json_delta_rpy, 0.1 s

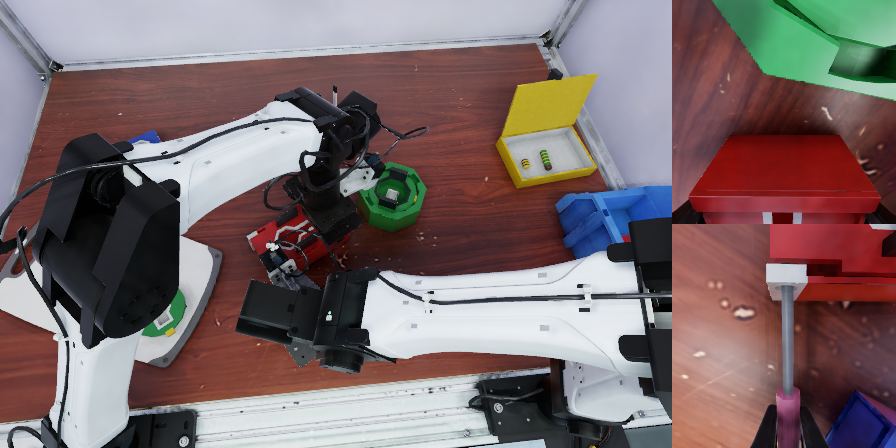R 144 35 33, 30 16 -94, 52 -86 2, 13. L 306 3 33, 1 -1 -100, -86 -51 0, 84. Camera 10 11 617, 44 -5 -90, -9 -100 0

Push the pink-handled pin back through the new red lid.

{"right": {"grip": 0.00}, "left": {"grip": 0.77}}
